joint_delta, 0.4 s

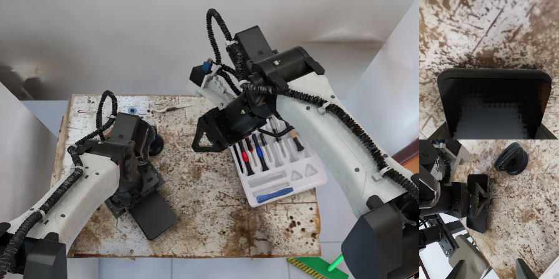R joints 26 110 98 -69 -37 -9, 312 32 178, -15 60 -79, 56 -60 -56, 45. L joints -11 91 49 -46 0 -49, 251 179 29, 3 -2 -100, 62 -79 3, 72. Camera 57 24 814, 38 0 -93, 0 -100 0

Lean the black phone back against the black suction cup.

R500500500500500500499 L566389480531592499459
